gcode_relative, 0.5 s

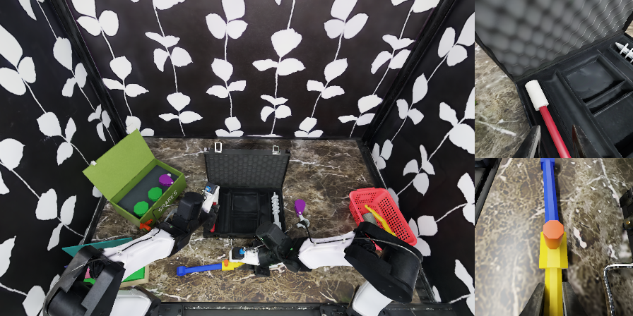R 152 29 20, -2 72 -69, 100 6 3, 16. L 325 132 101, 72 -37 -59, -48 -88 -5, 33. Camera -114 51 893, 64 -1 -77, 0 -100 1

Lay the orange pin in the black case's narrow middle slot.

T1 G91 G1 X-0.5 Y0.0 Z0.2 A0.0 B-0.3 C-0.2 S0.0
T2 G91 G1 X-51.0 Y3.4 Z3.2 A-4.3 B-2.2 C-18.0 S33.0
